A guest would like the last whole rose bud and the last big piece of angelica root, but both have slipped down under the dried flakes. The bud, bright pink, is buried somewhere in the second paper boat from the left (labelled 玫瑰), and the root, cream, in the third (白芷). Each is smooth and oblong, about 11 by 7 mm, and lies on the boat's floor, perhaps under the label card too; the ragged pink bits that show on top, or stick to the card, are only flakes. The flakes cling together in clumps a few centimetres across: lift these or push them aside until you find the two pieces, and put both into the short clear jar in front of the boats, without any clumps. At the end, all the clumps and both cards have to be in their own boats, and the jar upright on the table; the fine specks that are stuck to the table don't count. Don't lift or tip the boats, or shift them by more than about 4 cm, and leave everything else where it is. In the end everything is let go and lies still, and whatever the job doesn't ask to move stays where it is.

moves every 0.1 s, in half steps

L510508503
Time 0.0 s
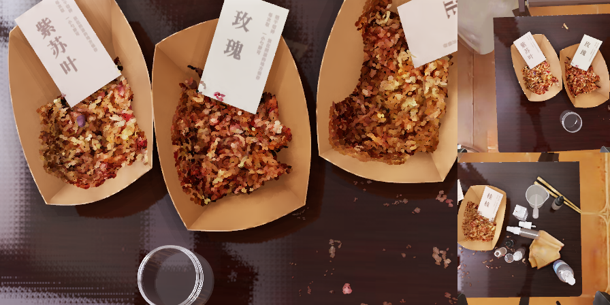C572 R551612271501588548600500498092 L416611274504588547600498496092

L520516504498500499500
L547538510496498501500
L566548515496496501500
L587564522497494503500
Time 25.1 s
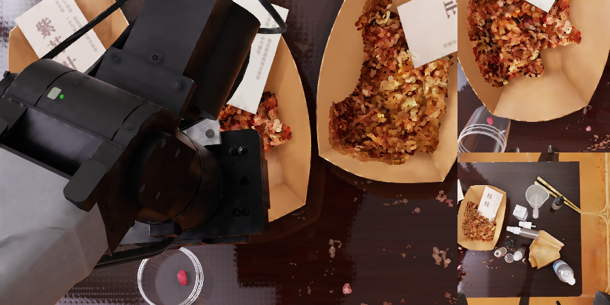C572 R551612271501588548600500498092 L456669273500600500600500506022

L611498570495524503500
L611492577498524501500
L613490577498526501500
L605494569495528503500
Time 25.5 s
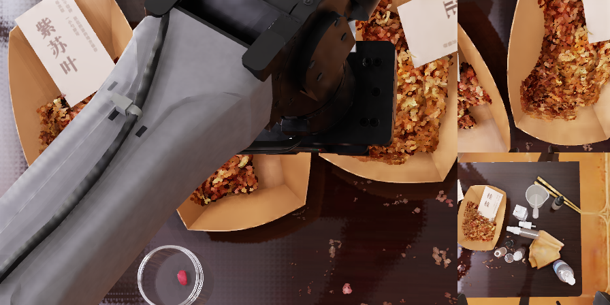C572 R551612271501588548600500498092 L476670289501600501600499493022

L597496560494528505500
L575506543492526506500
L557516527492522506500
L525532505489516507500
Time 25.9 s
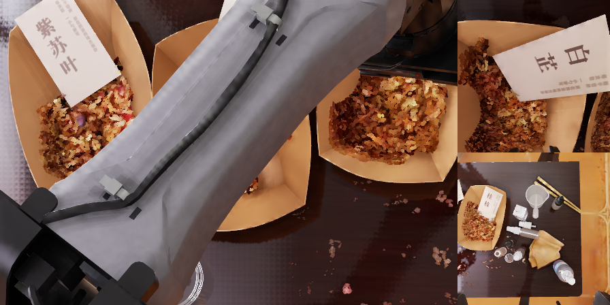C572 R551612271501588548600500498092 L490673300502600502598499482022

L507542492491510508500
L498534487492506506500
L499526489495504503500
L502520494
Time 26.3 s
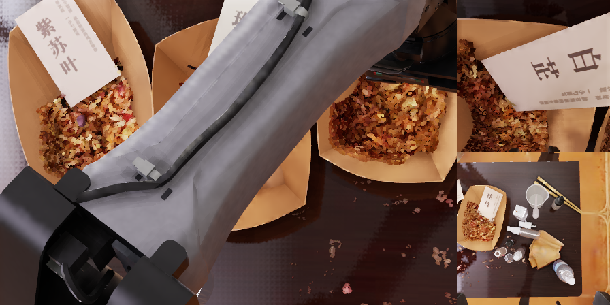C572 R551612271501588548600500498092 L490678299499600498598500480022

L503516497
L505510497
L505508497
L503508497
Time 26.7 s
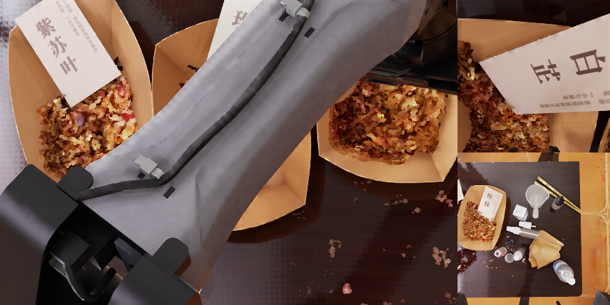C572 R551612271501588548600500498092 L490678299500600499598500480022

L503508497
L503508497
L503506497
hold
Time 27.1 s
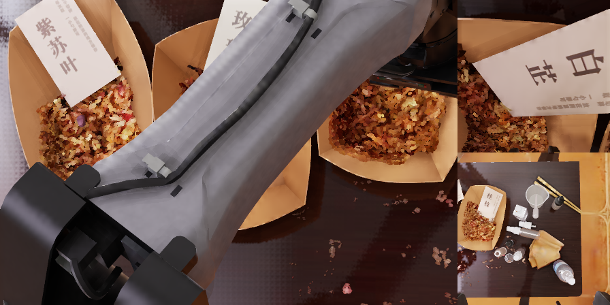C572 R551612271501588548600500498092 L490679298499600498598500479022

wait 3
L500506500
L501514498
L502522499
L502524499
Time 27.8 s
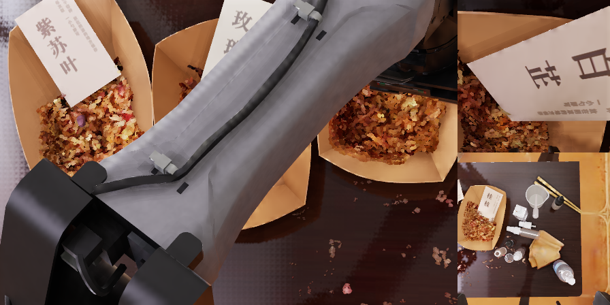C572 R551612271501588548600500498092 L490682298499600497598501479022

L504520501
L504520501
L505514504
L505510504
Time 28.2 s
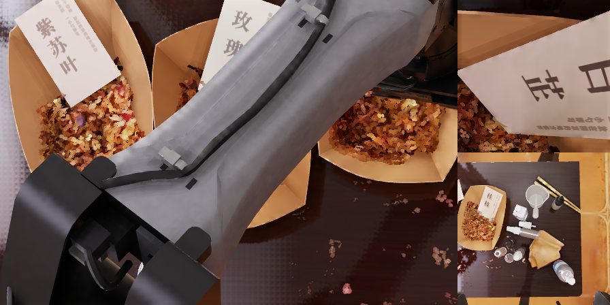C572 R551612271501588548600500498092 L490684298499600497598501478022

L503506503
L502504501
hold
hold
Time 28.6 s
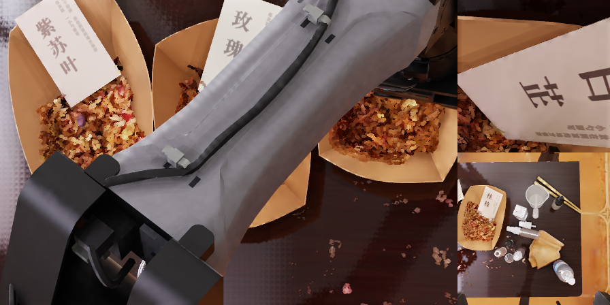C572 R551612271501588548600500498092 L490685298499600498598501478022

L502500501500500500495
L502500501500500500495
L502500501500500500495
L502500501500500500495
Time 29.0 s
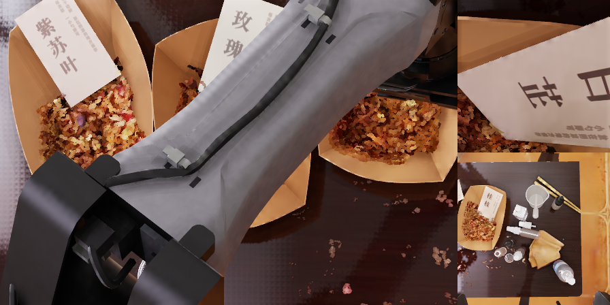C572 R551612271501588548600500498092 L490685298499600498598501478017

L502500501500500500495
L502500501500500500495
L500488500500500500508
L501478498
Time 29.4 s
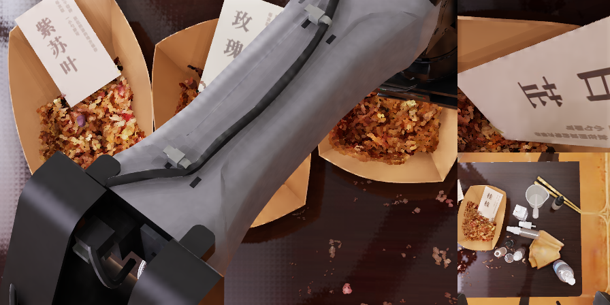C572 R551612271501588548600500498092 L490685298499600498598501478017

L499466496
L499456496
L498454493
L496454493
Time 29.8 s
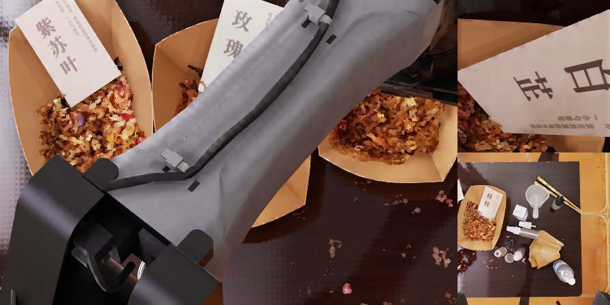C572 R551612271501588548600500498092 L491684298499600498598500478017

L494462492
L495464494
L497464497
L497464497
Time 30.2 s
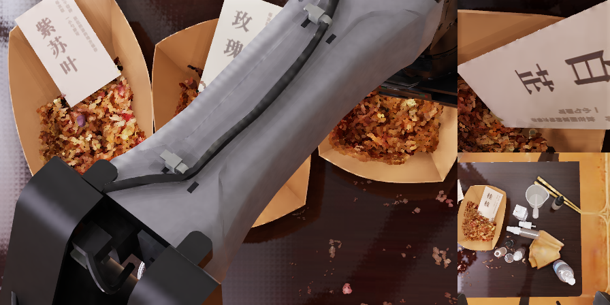C572 R551612271501588548600500498092 L491683297498600497597501478017

L497466497
L497468497
L496468499
L498472499
